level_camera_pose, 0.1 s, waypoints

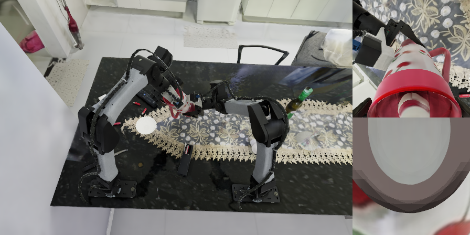R 55 790 556, -93 35 8, -1 -26 96, 77. L -3 657 520, 43 88 19, -72 47 -51, 93. Camera 892, 1 85 53, 100 -2 0
R514697389407535508499474596077 L499664380543588519428547449093

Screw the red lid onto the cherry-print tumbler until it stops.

R514697391407534512502472596036 L498663382545587521433549443093
